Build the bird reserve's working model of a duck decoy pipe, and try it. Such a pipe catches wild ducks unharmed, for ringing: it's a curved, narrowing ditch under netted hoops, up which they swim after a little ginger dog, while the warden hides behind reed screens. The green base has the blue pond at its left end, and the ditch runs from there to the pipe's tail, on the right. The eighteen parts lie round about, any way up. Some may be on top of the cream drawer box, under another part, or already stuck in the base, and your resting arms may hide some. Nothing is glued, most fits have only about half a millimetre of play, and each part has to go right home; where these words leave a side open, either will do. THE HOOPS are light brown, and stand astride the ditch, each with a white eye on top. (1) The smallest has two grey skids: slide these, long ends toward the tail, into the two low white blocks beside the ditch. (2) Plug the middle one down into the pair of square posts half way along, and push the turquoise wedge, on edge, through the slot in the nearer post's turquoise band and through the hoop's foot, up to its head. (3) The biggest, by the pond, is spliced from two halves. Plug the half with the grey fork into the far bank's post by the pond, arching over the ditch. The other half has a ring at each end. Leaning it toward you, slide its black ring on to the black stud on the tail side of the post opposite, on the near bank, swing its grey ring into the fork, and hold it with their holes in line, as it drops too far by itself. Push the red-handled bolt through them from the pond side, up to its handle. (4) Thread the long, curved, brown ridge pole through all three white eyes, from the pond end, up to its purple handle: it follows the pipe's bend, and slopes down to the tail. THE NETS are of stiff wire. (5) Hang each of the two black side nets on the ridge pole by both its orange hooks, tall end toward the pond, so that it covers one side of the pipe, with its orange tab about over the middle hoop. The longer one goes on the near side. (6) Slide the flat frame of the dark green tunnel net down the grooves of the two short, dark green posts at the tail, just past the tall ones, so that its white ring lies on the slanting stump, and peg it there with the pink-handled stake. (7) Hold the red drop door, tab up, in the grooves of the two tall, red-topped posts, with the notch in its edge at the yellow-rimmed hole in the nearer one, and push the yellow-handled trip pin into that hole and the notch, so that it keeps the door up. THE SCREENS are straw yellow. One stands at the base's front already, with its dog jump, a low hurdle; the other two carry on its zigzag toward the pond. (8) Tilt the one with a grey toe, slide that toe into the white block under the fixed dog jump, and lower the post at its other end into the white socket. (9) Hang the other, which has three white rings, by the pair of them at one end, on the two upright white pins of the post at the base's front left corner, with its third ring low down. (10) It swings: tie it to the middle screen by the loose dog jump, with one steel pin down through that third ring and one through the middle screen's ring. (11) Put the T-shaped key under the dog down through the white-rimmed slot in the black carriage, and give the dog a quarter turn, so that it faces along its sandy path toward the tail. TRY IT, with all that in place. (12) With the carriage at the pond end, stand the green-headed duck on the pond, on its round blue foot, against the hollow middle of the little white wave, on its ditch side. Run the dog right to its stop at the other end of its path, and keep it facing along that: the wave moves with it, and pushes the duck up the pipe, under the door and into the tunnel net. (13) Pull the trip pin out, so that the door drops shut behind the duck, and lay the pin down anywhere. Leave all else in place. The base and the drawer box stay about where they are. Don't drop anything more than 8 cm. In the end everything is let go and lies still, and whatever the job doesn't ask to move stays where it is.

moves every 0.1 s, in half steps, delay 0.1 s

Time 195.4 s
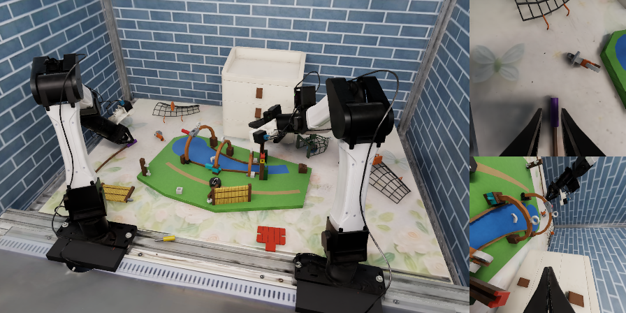C538 R512638466416530545476405520000 L406673494544573552581492442029

L515516506
L512512507
L512506507
L510502507
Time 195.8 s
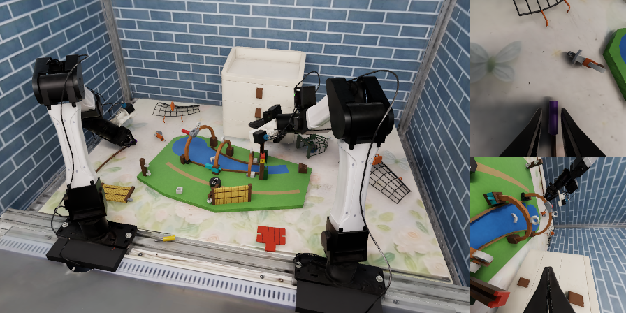C538 R512638466416530545476405520000 L407675495545573551581492442029

L507500505
L507500503
L507502503
L507502503
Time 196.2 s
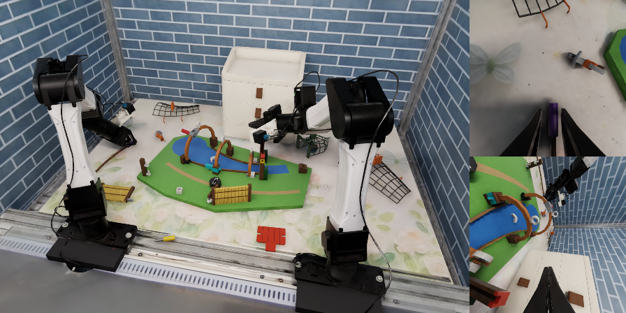C538 R512638466416530545476405520000 L407675495545573552581492442029

L506502502
hold
hold
hold
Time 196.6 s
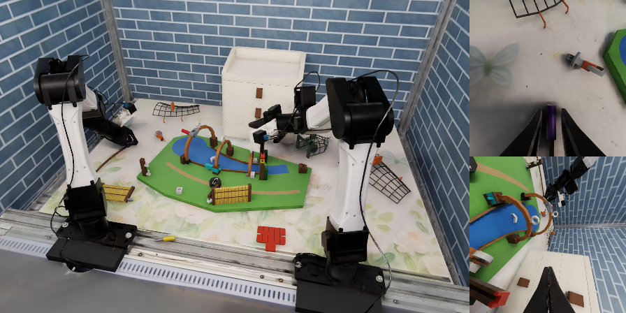C538 R512638466416530545476405520000 L408675495544573551581492442029

hold
L500498500500500500470
L500498500500500500470
L500498500500502500488
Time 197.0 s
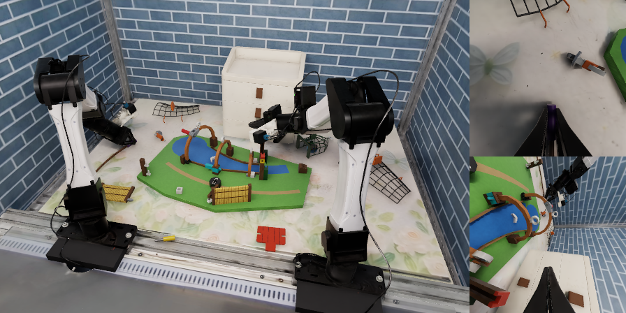C538 R512638466416530545476405520000 L408675495544574551581492442012

L500498500500502500488
L500498500500502500488
hold
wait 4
L502486494496500498490
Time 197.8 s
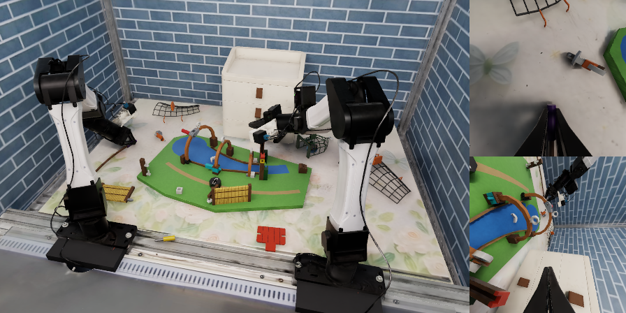C538 R512638466416530545476405520000 L408675495544574551581492442012

L505474489493500497490
L495454502486488503490
L484432521481476509490
L486418568482460521490
